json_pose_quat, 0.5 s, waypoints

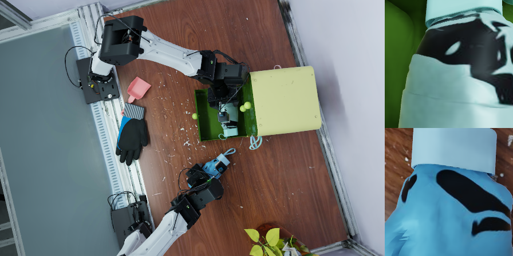R 292 -172 20, 40 25 -88, 52 -85 0, 83. L 425 58 52, 23 -54 -81, -93 12 -35, 52. Camera 269 -38 915, 1 6 -100, 97 -25 -1
{"right": {"position": [0.292, -0.172, 0.020], "rotation": [0.068, -0.933, -0.262, -0.235], "gripper": 0.083}, "left": {"position": [0.425, 0.058, 0.052], "rotation": [0.081, 0.594, -0.743, 0.297], "gripper": 0.052}}

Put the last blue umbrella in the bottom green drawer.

{"right": {"position": [0.293, -0.171, 0.021], "rotation": [0.069, -0.933, -0.260, -0.239], "gripper": 0.082}, "left": {"position": [0.422, 0.060, 0.037], "rotation": [0.084, 0.591, -0.749, 0.287], "gripper": 0.013}}
